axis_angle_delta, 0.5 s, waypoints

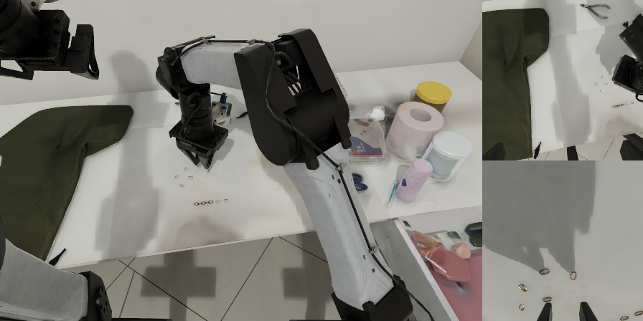R 351 71 39, 0 2 -100, -44 -90 -2, 24. L 279 243 305, 48 -1 -88, -1 -100 0, 94. Camera -130 -22 560, 68 1 -73, 1 -100 -1

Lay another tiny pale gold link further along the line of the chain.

right position: 0.5 -0.7 -2.6; rotation: -0.51 0.19 -0.84 3.4; gripper: 2.4
left position: 0.0 0.0 0.0; gripper: 9.5
